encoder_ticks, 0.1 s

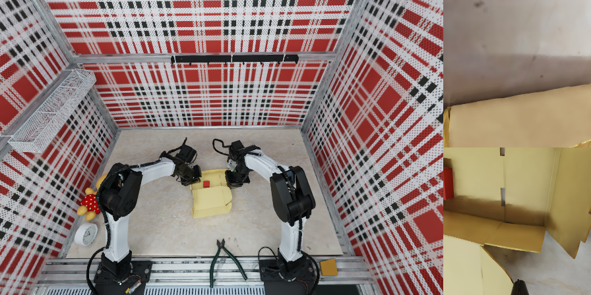R joints 24 111 82 -57 -18 12, 319 -110 63, -6 30 -95, 20 -93 -31, 0. L joints -29 118 80 -30 14 -45, 382 50 16, 19 -38 -91, 20 -89 41, 0. Camera -120 -68 875, 64 0 -77, -1 -100 -1
2317,3307,2976,1395,1848,2184,0,1721,3396,2954,1706,2208,1532,0

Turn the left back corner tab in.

2312,3407,3046,1402,1885,2178,0,1718,3411,2958,1704,2204,1535,0
